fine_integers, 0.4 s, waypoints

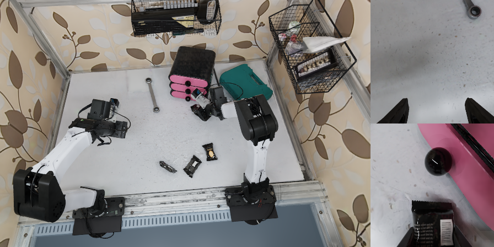R 430 -140 14, 49 47 -73, 69 -72 -1, 37. L 295 226 128, 47 -13 -88, -26 -97 0, 67. Camera -193 -37 969, 50 -3 -87, -8 -100 -1
42953,-14005,1421,-25009,-9976,-9788,3692,29490,22587,12813,29550,-3933,7622,6710

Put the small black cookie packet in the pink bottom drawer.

41384,-15536,7467,-24851,-10007,-9961,3296,29472,22593,12809,29558,-3935,7616,6648
